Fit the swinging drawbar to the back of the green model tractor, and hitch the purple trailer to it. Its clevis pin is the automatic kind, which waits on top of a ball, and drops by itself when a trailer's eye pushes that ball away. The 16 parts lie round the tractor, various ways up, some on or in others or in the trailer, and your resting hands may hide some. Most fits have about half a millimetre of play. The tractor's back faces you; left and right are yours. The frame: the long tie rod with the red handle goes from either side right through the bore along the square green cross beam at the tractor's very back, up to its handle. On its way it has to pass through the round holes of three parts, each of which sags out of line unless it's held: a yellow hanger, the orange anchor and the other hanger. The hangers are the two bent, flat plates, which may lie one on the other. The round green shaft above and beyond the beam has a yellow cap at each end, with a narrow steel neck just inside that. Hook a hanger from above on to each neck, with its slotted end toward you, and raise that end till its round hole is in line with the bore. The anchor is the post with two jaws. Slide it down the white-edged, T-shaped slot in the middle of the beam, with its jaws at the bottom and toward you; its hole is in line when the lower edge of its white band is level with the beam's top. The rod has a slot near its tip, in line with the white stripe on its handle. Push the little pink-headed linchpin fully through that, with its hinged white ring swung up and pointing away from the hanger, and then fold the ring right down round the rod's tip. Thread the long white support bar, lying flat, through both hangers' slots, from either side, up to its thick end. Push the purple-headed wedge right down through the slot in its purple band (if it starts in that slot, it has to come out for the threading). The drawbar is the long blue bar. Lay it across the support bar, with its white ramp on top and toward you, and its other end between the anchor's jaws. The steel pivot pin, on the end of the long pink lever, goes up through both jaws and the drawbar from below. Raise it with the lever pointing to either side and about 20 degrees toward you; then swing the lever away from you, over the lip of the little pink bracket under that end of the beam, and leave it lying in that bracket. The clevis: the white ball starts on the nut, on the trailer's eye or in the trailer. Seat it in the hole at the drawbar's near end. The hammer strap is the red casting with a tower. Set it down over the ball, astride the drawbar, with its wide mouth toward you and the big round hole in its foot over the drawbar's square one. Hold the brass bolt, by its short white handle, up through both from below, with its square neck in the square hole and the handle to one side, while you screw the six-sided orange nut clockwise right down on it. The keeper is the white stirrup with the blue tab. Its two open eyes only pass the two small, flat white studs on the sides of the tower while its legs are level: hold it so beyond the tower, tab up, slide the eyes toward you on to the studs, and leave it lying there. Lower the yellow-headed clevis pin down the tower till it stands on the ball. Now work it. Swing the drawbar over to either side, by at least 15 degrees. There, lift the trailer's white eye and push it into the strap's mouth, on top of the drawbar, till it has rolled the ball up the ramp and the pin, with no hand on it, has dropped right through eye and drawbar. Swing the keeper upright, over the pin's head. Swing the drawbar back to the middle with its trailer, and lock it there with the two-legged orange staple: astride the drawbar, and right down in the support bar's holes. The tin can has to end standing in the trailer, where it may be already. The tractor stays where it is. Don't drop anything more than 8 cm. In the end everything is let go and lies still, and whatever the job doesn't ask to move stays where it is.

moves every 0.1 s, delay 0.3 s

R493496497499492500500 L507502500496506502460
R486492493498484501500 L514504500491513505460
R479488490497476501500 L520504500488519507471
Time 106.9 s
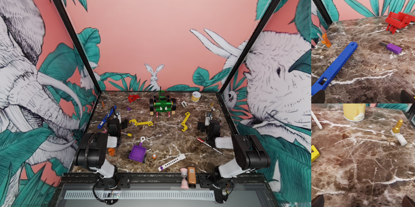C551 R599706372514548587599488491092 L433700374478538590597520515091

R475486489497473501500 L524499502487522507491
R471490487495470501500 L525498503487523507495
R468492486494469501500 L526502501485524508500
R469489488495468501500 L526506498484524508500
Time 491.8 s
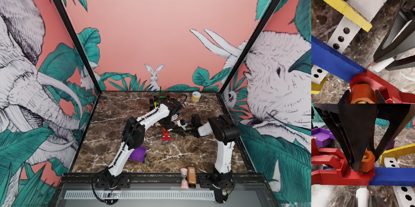C551 R530705352401512497497498600016 L521699352498600501565502424029

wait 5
L500501499499498500514
L500501499499498500511
L500501499499498500509
L498500501499494499500
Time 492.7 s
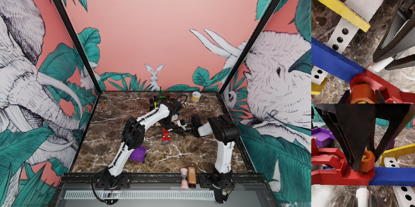C551 R530705352401512497497498600016 L521700352498600502564503423029

L497499501498494499500
L497499501498494499500
L498497500498495499500
L499494499498496499500
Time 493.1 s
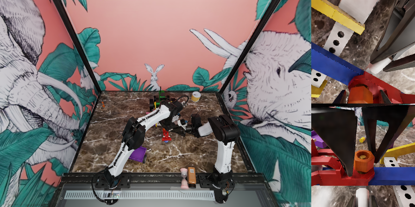C551 R530705352401512497497500600016 L522700352497600504561505421039

L499494499499476499500
L499495499500456498500
L499496500500439498500
L499496501501431498500
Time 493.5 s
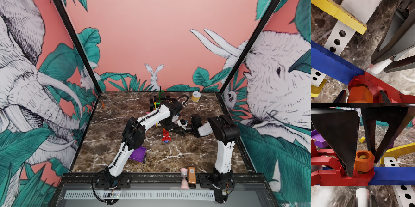C551 R530705352401512497497500600016 L522700352497600503564504424039

L499496502501448499500
L499496503501467499500
L500496504502483499500
L500496504502491499500
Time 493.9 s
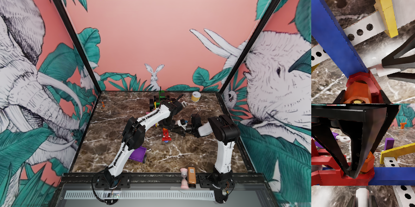C551 R530705352401512497497500600016 L521700351497600501594503465039

L499496505502495500500
L499496505502497500500
L499496504
L499496504
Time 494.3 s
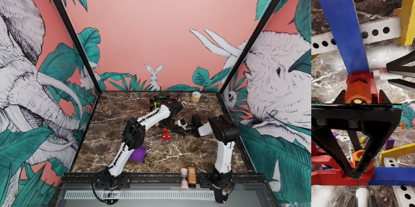C551 R530705352401512497497499600016 L522700350497600500599503484039

L499497503
L498498503
L498499502
L497500501
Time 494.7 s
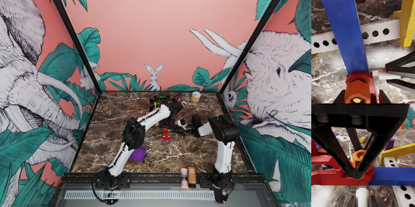C551 R530705352401512497497499600016 L522699351498600501599502486039

hold
hold
hold
hold
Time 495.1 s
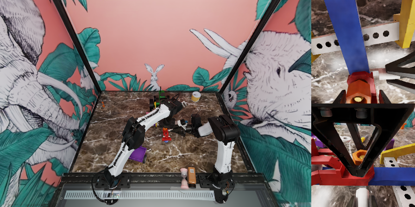C551 R530705352401512497497499600016 L522699351498600502599502486039

L499500500
L499500501
L499500501500500500462
L499500500500500500462
L501500500500500499475
L501500500499500499475
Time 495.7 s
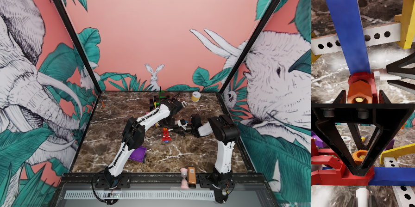C551 R530705352401512497497499600016 L521699352497600502599503487032

L501501500499500499475
L501500500500481499490
L501500500500462498490
L501500500501443498490
L501501500501430497490
L501501500501426497490
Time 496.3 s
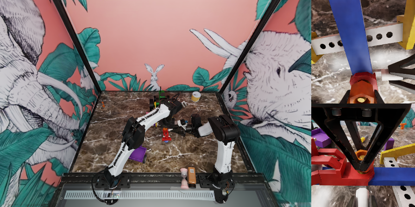C551 R530705352401512497497499600016 L521699352497600502599503490026

L501501500501426498490
L500501499501426498490
L500501499501426498490
L500501499501446498490
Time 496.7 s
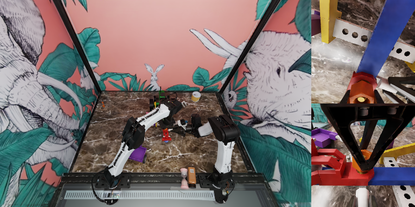C551 R530705352401512498497499600016 L521699352497600502588502547026

L500501499500466499490
L500501499500482500490
L500501499500490500490
L500501499500494500490
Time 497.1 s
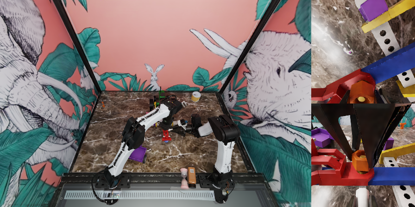C551 R530705352401512498498499600016 L522699352498600501545500589026

L500501499499496500490
hold
hold
hold
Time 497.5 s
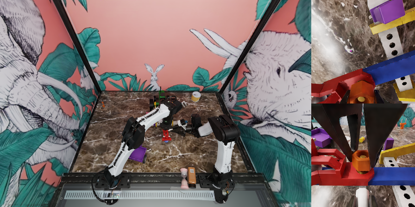C551 R530705352401512498498499600016 L522699352498600502535499594026

hold
R500500499500499502490 L500501499
R500501499500499504490 L501502499500501499490
R500501499499499505490 L501503500
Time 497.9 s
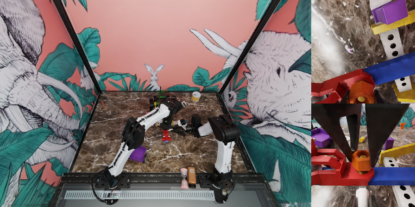C551 R530705352401512498498499600016 L522699352498600502534499594026

R500500499499500506490 L501504500500501498490
R501499498498500504490 L501503500500517498490
R500499498498500503490 L501502500500534499490
R500496498 L501500500500548500490
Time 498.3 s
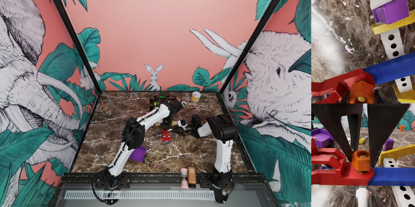C551 R530705353400509497497497600016 L522699352498600501534500594026

R500495498 L501499499500556500490
R500495499 L501499499500560500490
R500496499 L501499499500562500490
R500496499 L501499499501546500490
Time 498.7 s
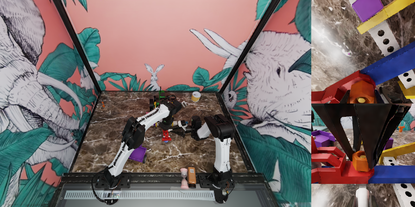C551 R530706352400507498498499600016 L522700352498600501558500582026

R500496499 L501499499501530499490
R500496499 L501499499501516499490
R500497499 L501499499500509499490
R500497499 L501500499500506499490
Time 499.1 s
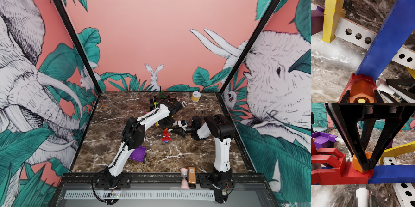C551 R530706352400507498498501600016 L522700352498600501589501545026

R500498499 L501500499500504499490
R500498499 L501500499501503499490
R500498499
hold
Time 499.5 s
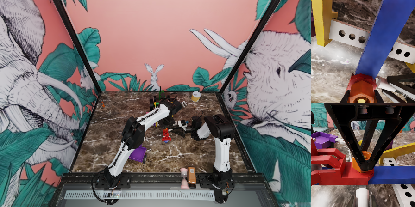C551 R530706352400506498498500600016 L521700352499600501593501536026

hold
hold
L501502500
R500498499 L501503500
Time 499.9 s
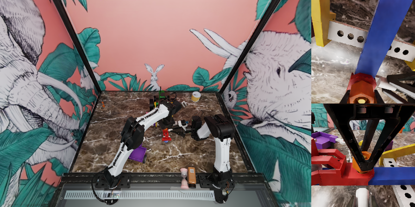C551 R530706352400506498498499600016 L521699352500600502594500534026

R500498499 L501503500500523501490
R500498499 L501503500500546502490
R500498499 L501503500500566502490
L500503500500576502490
L500503500500581503490
L500502500500583503490
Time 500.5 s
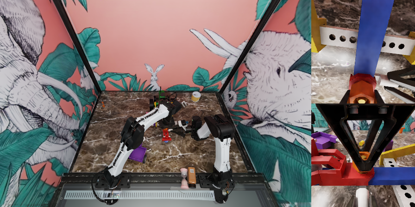C551 R530705352400506498498499600016 L522699352500600502599500512026

L500502500500561502490
L499502500500539502490
L499502500500521501490
L499502500500511501490
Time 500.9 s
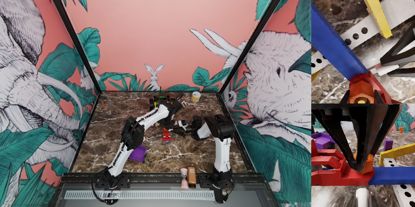C551 R531705352400506498498500600016 L522700352501600502582501443026

L499501501500506501490
L499501501500504501490
L499501501
hold
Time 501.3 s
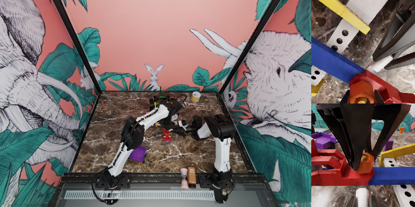C551 R531705352400506498497500600016 L522700352501600502566501425026

hold
hold
hold
hold
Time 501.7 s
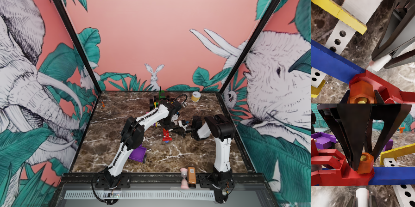C551 R531705352400506498498500600016 L522700352501600502564501423026

hold
L499501500500499501516
L499502500500499501516
L499502500500499501514
R500504501
R500504502
R500504501
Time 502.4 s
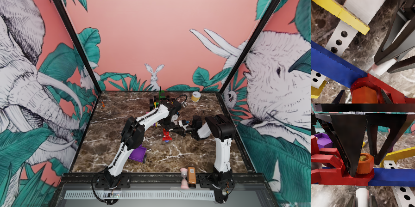C551 R531704352400505497497498600016 L521700352500600502564502423040

R500504501 L501497499
R500504501 L501495500
R500503501 L501495500500479499500
R500504501 L501496500500460499500
R500504501 L501496500500444498500
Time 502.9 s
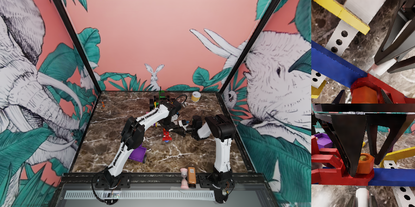C551 R531704352400505497497498600016 L521700352499600502564502423040

R500504501 L503497501500435497500
R500504501 L504497502501431497500
R500504501 L504497503502429497500
R500504501 L504497503502428497500
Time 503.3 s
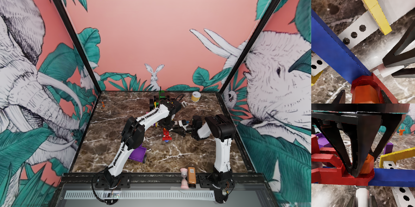C551 R530704352400505497497498600016 L520700352498600501587502450040

R500504500 L504496503502427497500
R500503501 L504496503502427497500
R500503500 L504496503502427497500
R500502500 L504495503503427497500
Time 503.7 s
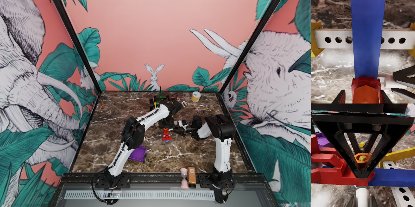C551 R530704352400505497497497600016 L521700351498600500599502515040

R500502500 L504495503503427497500
L505495503502447497500
L505495502501467497500
L505495501501483497500
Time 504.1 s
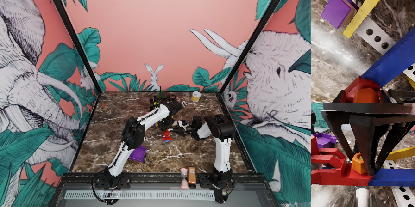C551 R530705352400506497497498600016 L520700352497600500566502575041

L504495500501492498500
L504495499501496498500
L503495499501498498500
L503495500
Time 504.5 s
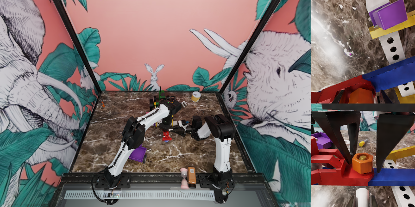C551 R530705352400506498498498600016 L521701352498600501537500593041

L502495501
L502495501
L501495501
L501495501
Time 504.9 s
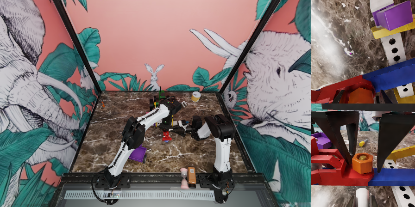C551 R530705352400506498498498600016 L521701352498600501533500594041

L501495501
L501495501
L501496501
L500496501
L500496500
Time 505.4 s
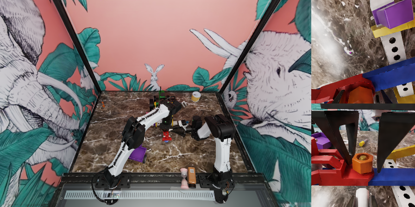C551 R530705352400506498498499600016 L522700352499600501533500594041

L500496500
L500497500
L500497500
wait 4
L500501499
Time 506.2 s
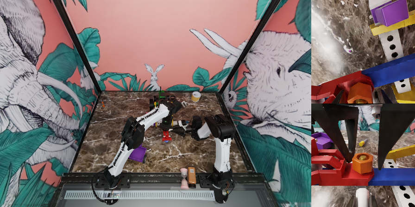C551 R530705352400506498498499600016 L522699352500600501533499594041

L501501498
L501501499500500500460
L501501498500500500460
L501501499500500500474
L501501499500500500474
L501501500500500500474
L501502499
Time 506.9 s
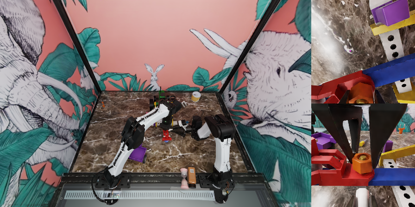C551 R530705352400506498498499600016 L522699352499600501533499594028

L501503499
L501503500500520500490
L501503499500540501490
L501503499500556501490
L501503499500565502490
L501503499500569502490
L501502499500572502490
L500502499500573502490
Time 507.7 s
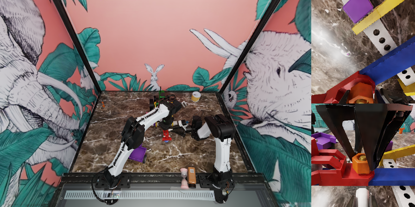C551 R530705352400506498498499600016 L522699352500600501563499577028

L500502499500573502490
L500502498500573502490
L500502498500573502490
L500501498500573502490
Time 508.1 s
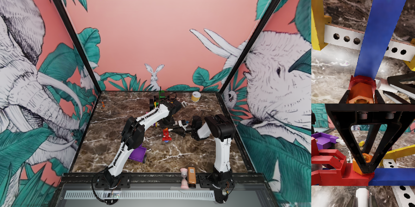C551 R530705352400506498498499600016 L522700352500600502598500521028

L499501498500574502490
L499501499500554502490
L499501499499533501490
L499500499499517501490
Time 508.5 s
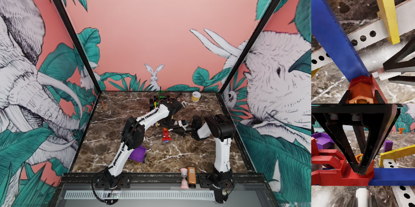C551 R530705352400506498498499600016 L522700353500600502589501453028

L498500499499509501490
L498500499499505501490
L498500499
L498500499
